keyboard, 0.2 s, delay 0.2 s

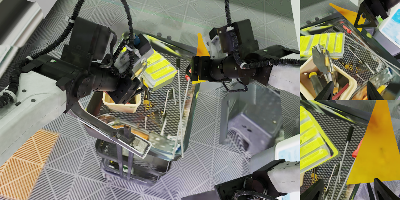R 225 516 387, -22 85 48, 97 18 14, 78. L 24 454 295, 64 65 40, 58 -8 -81, 52. Camera 639, 12 88 47, 99 -13 0

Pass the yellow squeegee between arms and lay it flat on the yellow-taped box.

R> d16 f3 w8 i1 e2 l3 z16 L> d8 w3 i1 e4 l1
